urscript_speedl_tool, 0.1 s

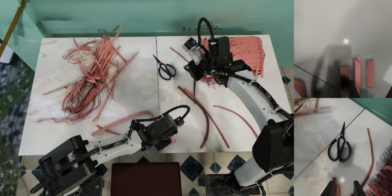R 170 728 426, -44 75 49, 75 0 66, 27. L 75 859 170, 39 90 21, 51 -2 -86, 10. Camera 888, 0 93 36, 100 0 0

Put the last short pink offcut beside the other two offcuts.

speedl(in_tool([0.000, 0.000, 0.000, 0.00, 0.00, 0.00]), a=5) # right
rq_move(182) # right
speedl(in_tool([-0.004, 0.002, 0.012, 0.00, 0.00, 0.00]), a=5) # left
rq_move(238) # left
